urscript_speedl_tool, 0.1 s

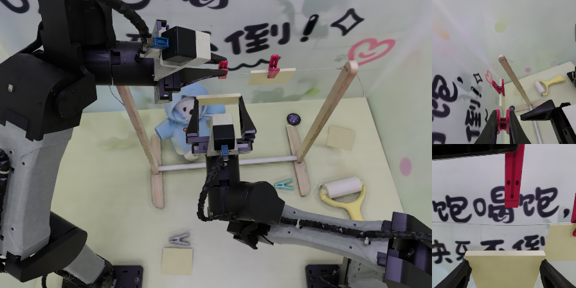R 5 466 289, -6 -30 95, 100 0 6, 75. L 2 355 283, 95 25 16, 3 45 -89, 15. Camera 872, 0 91 41, 100 0 0

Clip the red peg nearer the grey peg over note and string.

speedl(in_tool([0.001, 0.004, 0.003, -0.03, -0.01, 0.02]), a=5) # right
rq_move(64) # right
speedl(in_tool([0.000, 0.000, 0.000, 0.00, 0.00, 0.00]), a=5) # left
rq_move(229) # left
